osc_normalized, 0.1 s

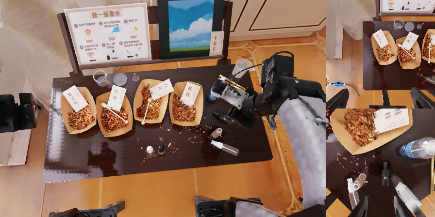R 295 -253 120, 21 20 -96, 79 -61 5, 41. L 271 279 298, 46 1 -89, 3 -100 1, 92. Camera 99 -27 701, 36 -2 -93, -7 -100 0

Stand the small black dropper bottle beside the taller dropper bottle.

[0.025, 0.040, -0.069, -0.069, 0.012, 0.022, 0.12, 0.000, 0.000, 0.000, 0.000, 0.000, 0.000, -1.00]
